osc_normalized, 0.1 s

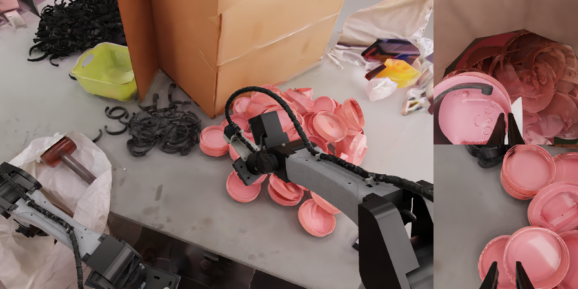R 325 54 105, 35 47 -81, 84 -54 5, 21. L 83 656 -282, 4 24 -97, 98 -22 -1, 6. Camera -109 -8 717, 61 18 -77, 29 -96 0

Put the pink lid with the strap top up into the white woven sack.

[0.000, 0.000, 0.000, 0.000, 0.000, 0.000, 0.53, -0.003, -0.007, -0.040, 0.004, -0.002, 0.001, 1.00]
